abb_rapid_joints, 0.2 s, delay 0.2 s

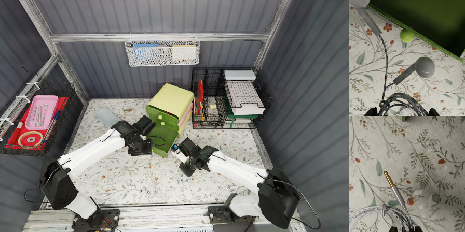R joints 41 75 47 -42 0 -3, 200 -109 84, 23 24 -94, 73 -69 0, 17. L joints -42 93 80 -65 -3 -42, 255 86 145, 17 -11 -98, -1 -99 11, 46. Camera -115 -48 877, 63 -2 -78, -3 -100 0
T_ROB_R: MoveAbsJ [41.5,74.6,46.7,-41.8,-0.4,-2.8], vmax, fine, tool0;
T_ROB_R: g_MoveTo 16.6;
T_ROB_L: MoveAbsJ [-41.9,93.4,80.0,-65.4,-2.6,-41.5], vmax, fine, tool0;
T_ROB_L: g_MoveTo 45.7;

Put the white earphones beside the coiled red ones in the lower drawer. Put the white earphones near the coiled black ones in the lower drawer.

T_ROB_R: MoveAbsJ [41.5,74.6,46.7,-41.7,-0.4,-2.8], vmax, fine, tool0;
T_ROB_R: g_MoveTo 10.1;
T_ROB_L: MoveAbsJ [-40.7,110.2,99.0,-68.0,-1.3,-56.3], vmax, fine, tool0;
T_ROB_L: g_MoveTo 39.0;
